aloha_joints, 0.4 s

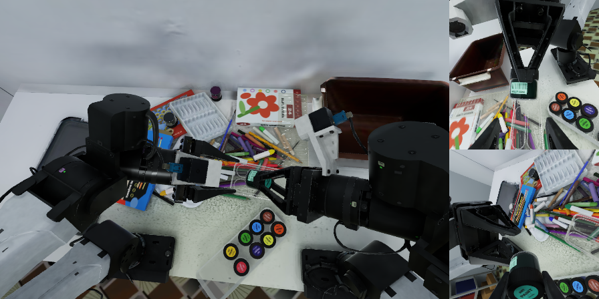R joints 35 36 36 -38 -30 43, 135 -41 208, 27 80 -54, 26 -60 -76, 34. L joints -23 49 28 -19 59 52, 146 20 193, 3 -94 -34, -96 7 -27, 49. Camera 50 2 557, 36 8 -93, 8 -100 -5
[-0.409, 0.861, 0.485, -0.329, 1.022, 0.908, 0.52, 0.613, 0.631, 0.626, -0.668, -0.522, 0.742, 0.36]

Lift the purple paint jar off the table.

[-0.323, 0.940, 0.600, -0.411, 0.822, 0.799, 0.53, 0.838, 0.744, 0.687, -0.898, -0.349, 0.685, 0.25]
